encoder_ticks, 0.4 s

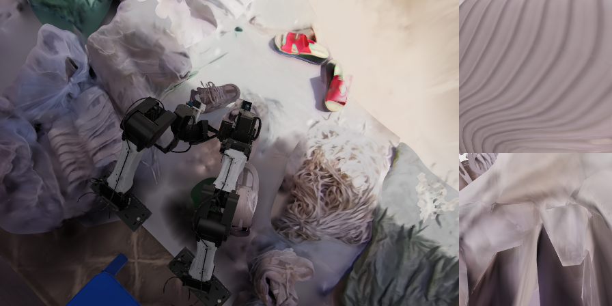R joints 27 126 82 -18 -12 2, 433 81 243, 31 40 -87, 50 -84 -21, 69. L joints 7 134 37 52 37 -59, 389 128 161, 63 -52 -57, 44 -36 82, 0. Camera 178 -137 1647, 13 12 -98, 70 -72 0
2355,3485,2976,1848,1909,2071,69,2131,3576,2467,2643,2468,1375,0

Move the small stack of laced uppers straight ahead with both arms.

2355,3484,2974,1855,1881,2071,28,2126,3584,2466,2633,2468,1374,0
